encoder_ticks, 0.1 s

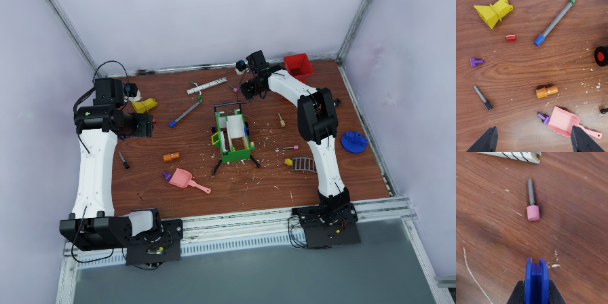R joints 21 133 111 -38 -4 -7, 529 -84 68, 45 25 -86, 49 -87 0, 14. L joints -1 70 82 -74 3 6, 268 291 259, 47 -7 -88, -14 -99 0, 62. Camera -199 45 936, 46 -2 -89, -9 -100 -2
2291,3558,3316,1621,2002,1968,14,2033,2844,2976,1211,2082,2120,62

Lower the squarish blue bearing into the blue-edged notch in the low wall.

2316,3475,3336,1512,2035,2031,0,2033,2844,2976,1211,2082,2120,62
